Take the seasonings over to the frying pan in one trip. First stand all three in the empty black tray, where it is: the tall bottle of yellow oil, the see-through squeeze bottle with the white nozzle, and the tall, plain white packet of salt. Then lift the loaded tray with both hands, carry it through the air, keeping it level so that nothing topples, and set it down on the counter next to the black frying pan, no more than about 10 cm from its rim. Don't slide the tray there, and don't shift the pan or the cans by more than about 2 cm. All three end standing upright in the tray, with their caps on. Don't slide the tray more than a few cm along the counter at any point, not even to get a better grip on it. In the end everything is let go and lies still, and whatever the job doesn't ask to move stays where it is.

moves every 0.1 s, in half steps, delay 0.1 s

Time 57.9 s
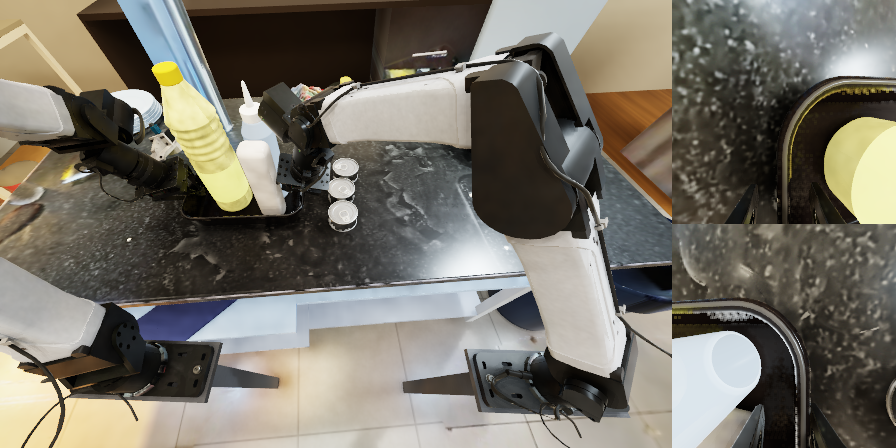C556 R477606345472591529596529503032 L418607343525592530596473503037

R511518493 L500504498
R508512497
R504504500
hold
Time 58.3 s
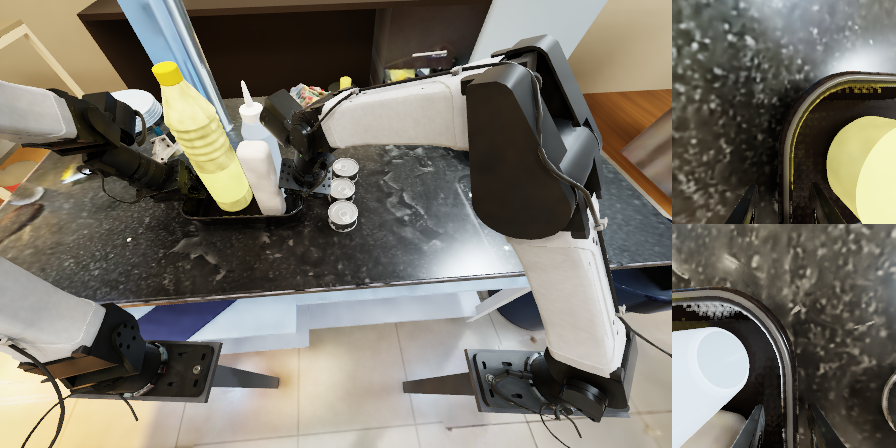C556 R478608344474592529596526503032 L418607343525592530596473503037

hold
R500500500500500500468 L500500500500500500463
R500500500500500500468 L500500500500502500463
R500500500500500500488 L500500500500502500486
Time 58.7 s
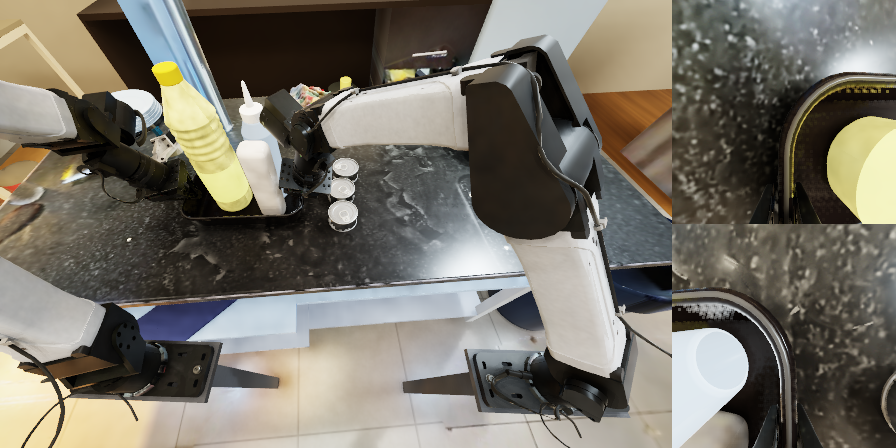C556 R478608344474592529596526502005 L418607343524592530596473503006

R500500500500500500495
R500500500500500500495
R500500500500500500495
R500484500 L500484500
R500468500 L500468500
R500448500 L500450500
R500430500 L500430502
R500414504 L499414506
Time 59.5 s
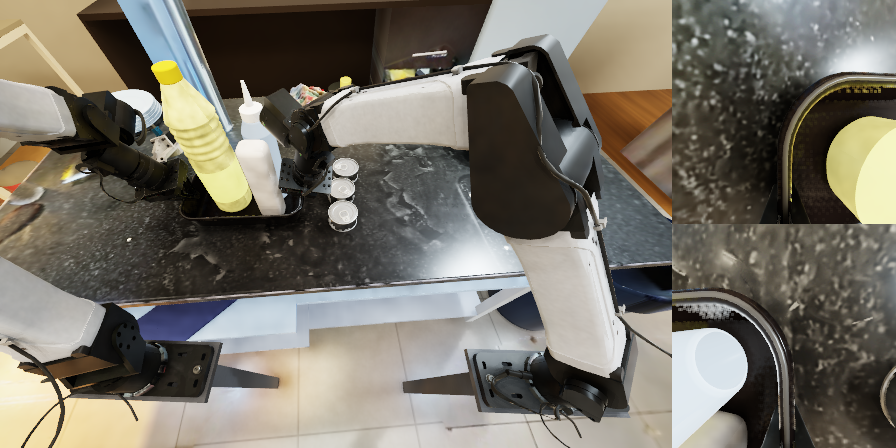C556 R478608343474593526597526502005 L418607341525593527596473504006

R498400514508500501495 L498400514508500501496
R496394520512500503495 L496392518512500501496
R496394522514500504495 L496390518514500502496
R496414520514500504495 L496408514514500502496
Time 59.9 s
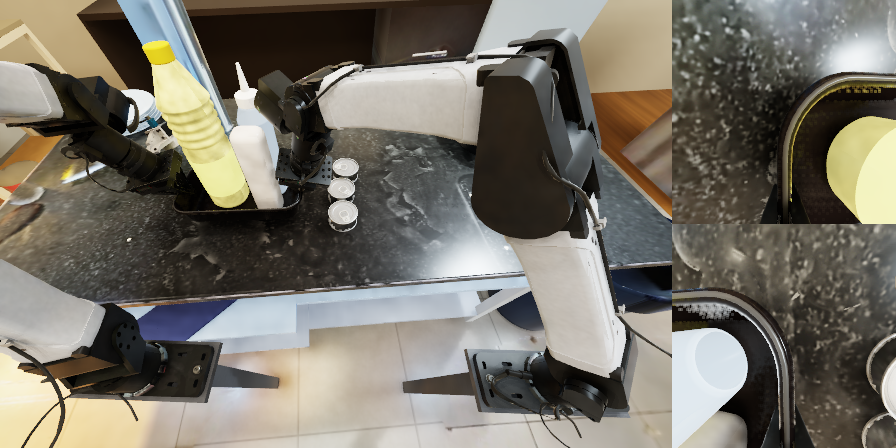C556 R479600342476594523597525500005 L418599341526594523596473504006

R496430518514500504495 L499426512514498502496
R496444518514498504495 L499440512516498502496
R496448518516500504495 L498442514516498502496
R496448520516500504495 L496442516516498502496
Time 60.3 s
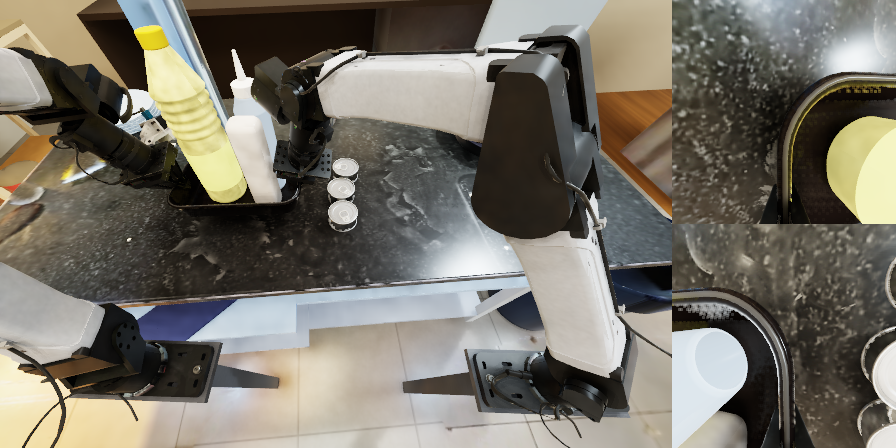C556 R479597342476594522597525500005 L418597341526594523596472505006

R496448520516500504495 L498442516516498502496
R496450520516500504495 L498444518516500502496
R498458516514500504495 L500454516514500502496
R505468511510502501495 L505472513510502499496
